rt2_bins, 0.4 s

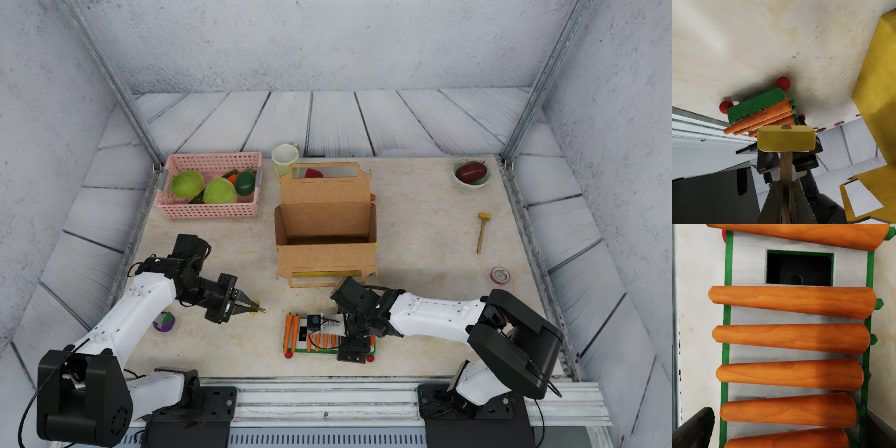R 141 -33 34, 2 42 -91, 100 -1 2, 91. L 182 164 129, 0 -72 -70, 91 -29 30, 6. Camera -140 -36 950, 55 1 -83, 0 -100 -2

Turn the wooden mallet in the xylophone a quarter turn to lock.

0 127 123 168 130 119 126 112 128 128 128 128 128 128 255
